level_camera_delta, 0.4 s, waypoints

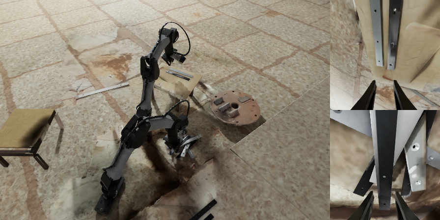R 51 1086 720, 7 99 -11, 73 -13 -67, 41. L 38 840 1252, 11 97 23, -52 25 -82, 33. Camera 1112, 0 72 69, 100 0 0

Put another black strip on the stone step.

R500500500500500499472 L501500500500500500499
